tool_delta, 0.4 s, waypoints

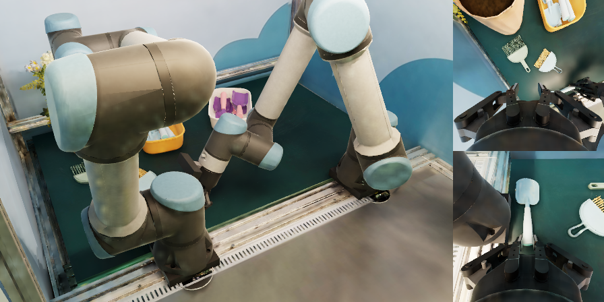R -110 803 802, -44 87 -24, -48 0 88, 23. L -372 590 897, 0 100 0, 100 0 -1, 46. Camera 830, 0 59 80, 100 0 0

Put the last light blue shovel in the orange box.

R513532426491501516477 L500500500500500500501
